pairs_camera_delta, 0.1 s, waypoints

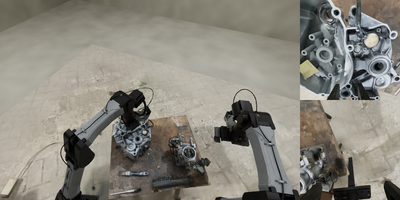R 358 192 711, 2 52 85, 99 12 -10, 91. L -97 143 813, 5 59 81, 48 69 -54, 27. Camera 893, 2 -63 -78

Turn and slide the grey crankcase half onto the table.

R: position x=-2 y=+5 z=+1 rotation rx=-1.0 ry=-1.4 rz=-0.2 grip=+1 | L: position x=+5 y=+0 z=+0 rotation rx=-0.4 ry=+1.0 rz=+0.1 grip=-1
